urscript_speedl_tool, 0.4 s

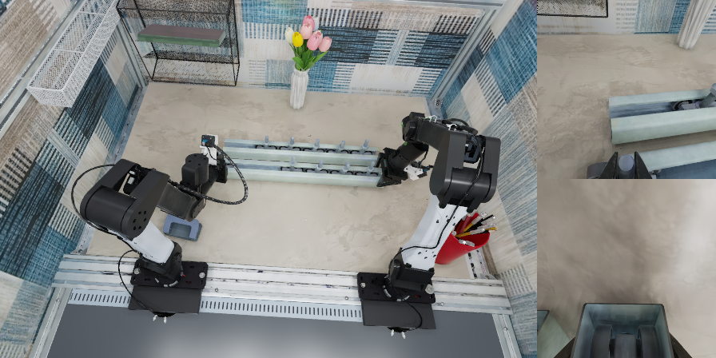R 374 852 515, -26 97 1, -6 -1 -100, 55. L -136 790 548, 25 36 90, 97 -7 -24, 11. Camera 877, 1 86 51, 100 -2 0

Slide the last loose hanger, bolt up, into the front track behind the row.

speedl(in_tool([0.000, 0.000, 0.000, 0.00, 0.00, 0.00]), a=5) # right
rq_move(130) # right
speedl(in_tool([0.001, 0.074, 0.002, -0.04, 0.00, 0.04]), a=5) # left
rq_move(255) # left
